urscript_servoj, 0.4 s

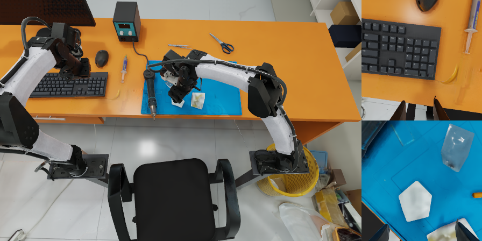R joints 54 132 114 -62 2 2, 295 -3 58, 13 14 -98, 79 -62 1, 73. L joints -6 87 73 -58 -4 -12, 333 378 152, 33 3 -94, 12 -99 0, 29. Camera -185 15 841, 42 -2 -91, -2 -100 1
servoj([0.9346, 2.3045, 1.9948, -1.0742, 0.0288, 0.0304]) # right
rq_move(53) # right
servoj([-0.1062, 1.5101, 1.2689, -1.0053, -0.0616, -0.2062]) # left
rq_move(174) # left

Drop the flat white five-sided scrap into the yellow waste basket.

servoj([0.9507, 2.3204, 2.0307, -1.0885, 0.0185, 0.0261]) # right
rq_move(51) # right
rq_move(171) # left
